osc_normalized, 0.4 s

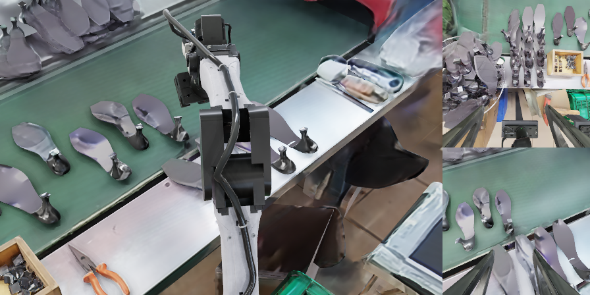R 471 -561 191, 59 -26 -76, -40 -92 1, 57. L 273 272 339, 49 -1 -87, 1 -100 2, 92. Camera -192 16 878, 51 -51 -69, -69 -72 1

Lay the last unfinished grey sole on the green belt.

[0.003, -0.003, 0.004, -0.005, 0.000, -0.002, -0.26, 0.000, 0.000, 0.000, 0.000, 0.000, 0.000, -1.00]
